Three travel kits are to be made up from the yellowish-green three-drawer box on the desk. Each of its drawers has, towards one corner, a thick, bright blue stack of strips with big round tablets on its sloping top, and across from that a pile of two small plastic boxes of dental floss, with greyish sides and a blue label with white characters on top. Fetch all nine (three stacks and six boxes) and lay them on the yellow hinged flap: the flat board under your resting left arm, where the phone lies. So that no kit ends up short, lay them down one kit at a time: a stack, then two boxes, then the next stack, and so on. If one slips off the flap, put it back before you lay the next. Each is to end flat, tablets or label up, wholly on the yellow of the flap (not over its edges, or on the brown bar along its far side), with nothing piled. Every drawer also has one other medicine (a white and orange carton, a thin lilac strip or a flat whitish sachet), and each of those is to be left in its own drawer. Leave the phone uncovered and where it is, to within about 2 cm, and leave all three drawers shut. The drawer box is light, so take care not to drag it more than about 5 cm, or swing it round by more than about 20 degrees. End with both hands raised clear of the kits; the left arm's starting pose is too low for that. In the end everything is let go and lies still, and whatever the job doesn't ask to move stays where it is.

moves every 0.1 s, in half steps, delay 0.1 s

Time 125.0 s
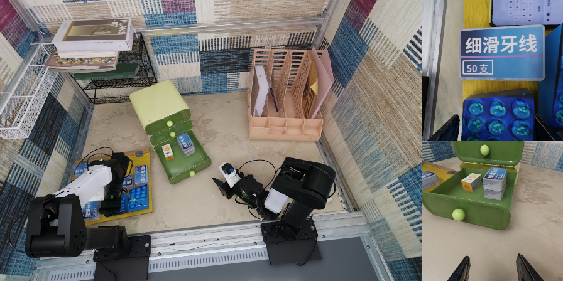C557 R499709346433532567572504569050 L393713315459589478481515597076

L517420511502506502500
L533428520502514502500
L552452532502524504500
L559470540506526506500
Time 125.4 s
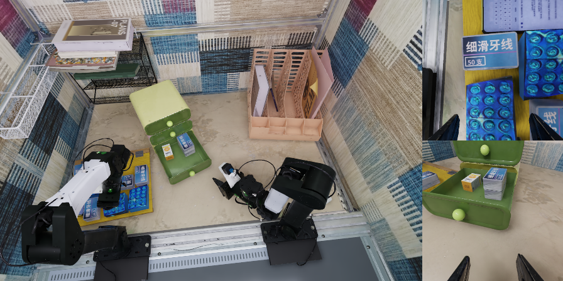C557 R499709346433532567572504569050 L397703320458589484488512599076

L556484538506522506500
L555490544508522507500
L557488552510524507500
L557490554512524507500
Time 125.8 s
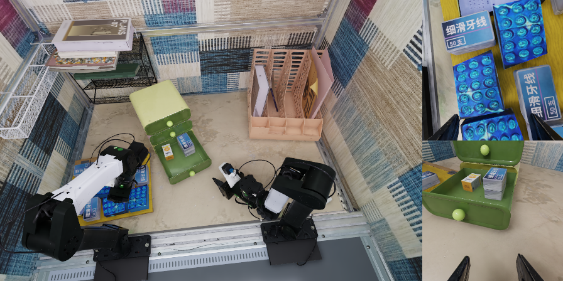C557 R499709346433532567572504569050 L407701326454588492505511599076

L560490558514526505500
L564492562516528505500
L562490562516526505500
L566492565516528505500
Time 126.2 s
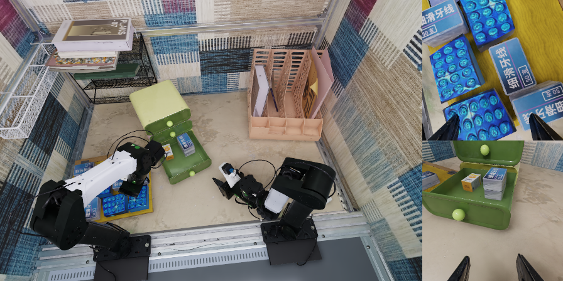C557 R499709346433532567572504569050 L417701333451587503521509597076

L568490567516530505500
L564490562514530505500
L568490567514532503500
L570490567514534505500
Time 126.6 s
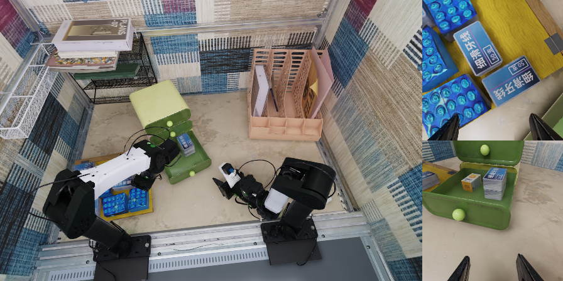C557 R499709346433532567572504569050 L426701340451586513534505594076

L568492565512534505500
L570492567514536505500
L572492569514536505500
L568490567514534503500
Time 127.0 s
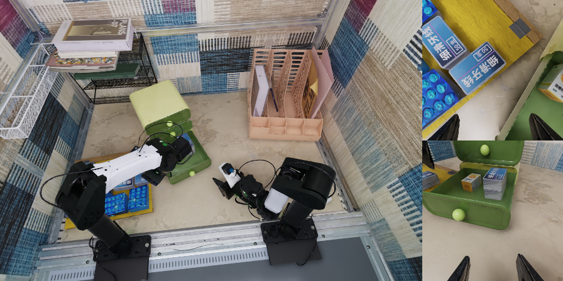C557 R499709346433532567572504569050 L437701349452584526551503586076

L573490571514536503500
L573490575514538505500
L571490573514536505500
L571490577514538505500
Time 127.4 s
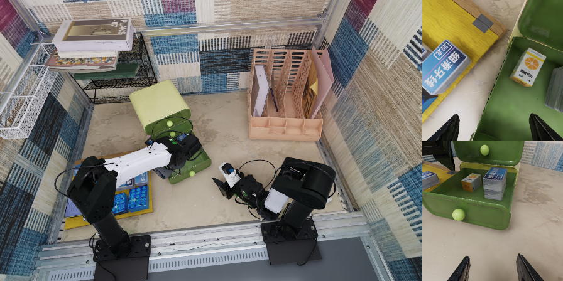C557 R499709346433532567572504569050 L447701358457582537566501575076

L571490581514538503500
L567490579514536503500
L565490577516534503500
L559490572514532503500
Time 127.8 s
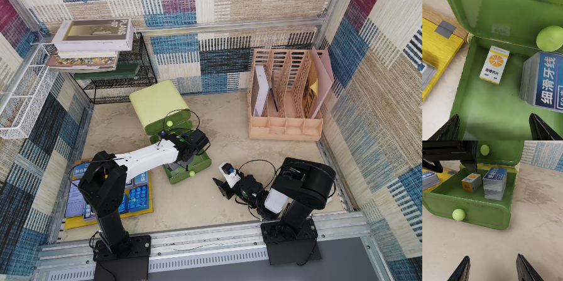C557 R499709346433532567572504569050 L456702367462580546578501563076

L554488568514528501500
L548486561514524501500
L541486553512520499500
L535486548512516499500
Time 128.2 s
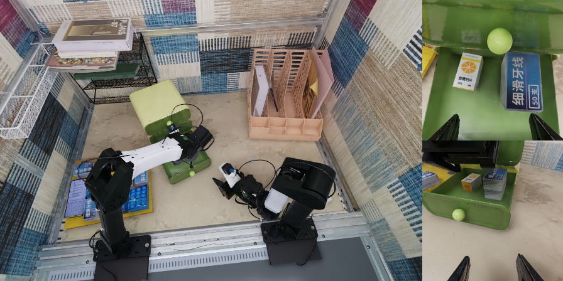C557 R499709346433532567572504569050 L461703373466578552585501553076

L529488544510512499500
L527488540510510497500
L527488540510510497500
L526488538510510497500
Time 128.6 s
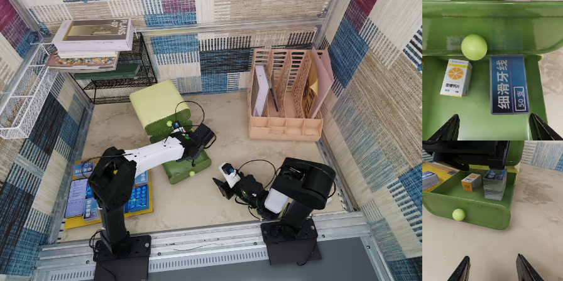C557 R499709346433532567572504569050 L465702377470577556589502546076

L527488540510508495500
L524488536510506495500
L520488531508504495500
L516488527509502493500
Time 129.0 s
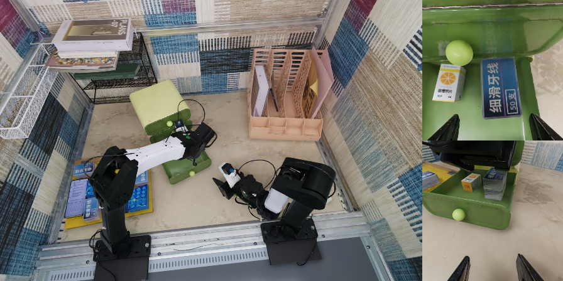C557 R499709346433532567572504569050 L467702379471576558591502542076

L514488525509500493500
L514490523507500492500
L515490521507500492500
L513492519506500494500
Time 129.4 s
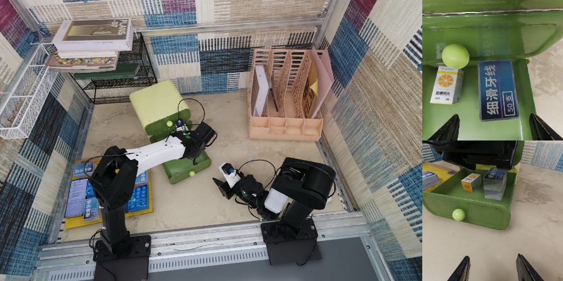C557 R499709346433532567572504569050 L467702380472576559591501541076

L509496513504500496500
L506498506
hold
hold
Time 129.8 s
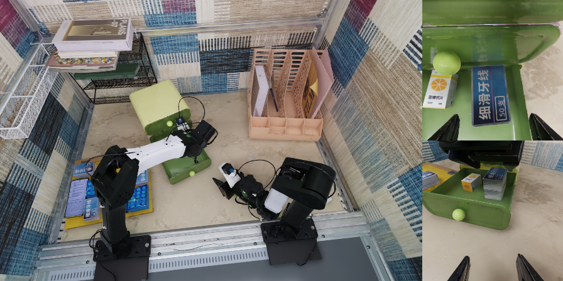C557 R499709346433532567572504569050 L469701382474575561591498541076

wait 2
L498506506504498500500
L495512512508498501500
L493530512508498501500
L489548507506498502500
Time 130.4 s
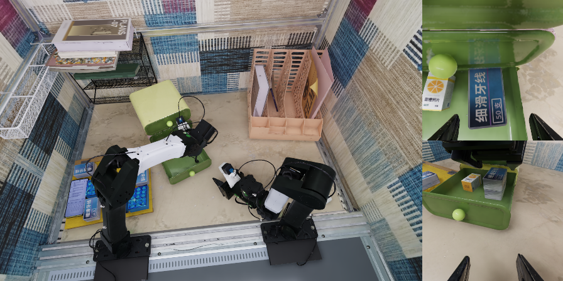C557 R499709346433532567572504569050 L469701384475574563591496542076

L486560499502498506500
L486560497500498506500
L486542495502498506500
L486526495502498506500
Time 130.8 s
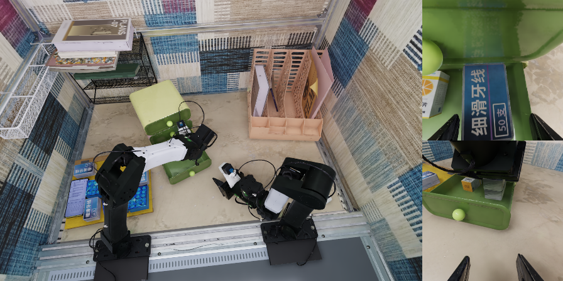C557 R499709346433532567572504569050 L469709384474574562591496542076

L486516495502498506500
L486510495500498506500
L484512493500498506500
L485512491499498508500
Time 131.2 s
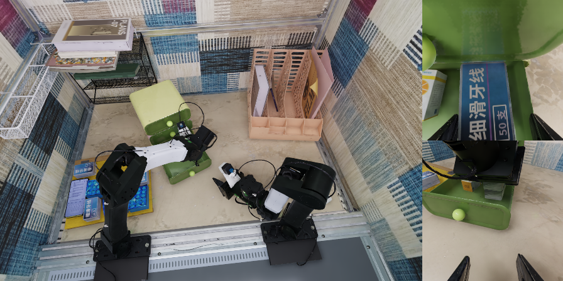C557 R499709346433532567572504569050 L469710385475573563591495542076

L487512491499498508488
L488510493500498506488
L494506496500500504494
L496504498
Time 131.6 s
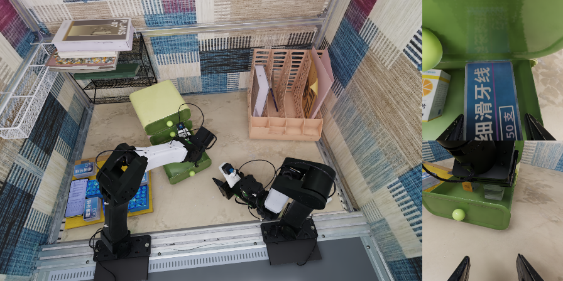C557 R499709346433532567572504569050 L467711384473573563591497542065

hold
hold
L502498500500500500460
L502500500500500500460
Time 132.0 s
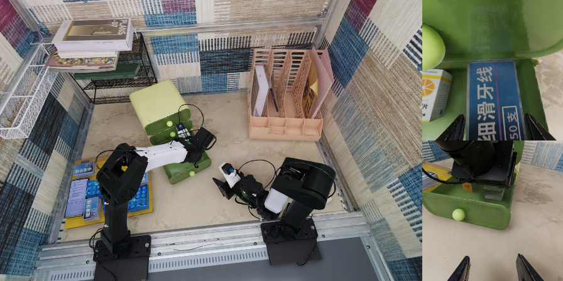C557 R499709346433532567572504569050 L467711384472573563591498542059

L502500500500500500460
L500500500500500500460
L500500500500500500460
L507494486
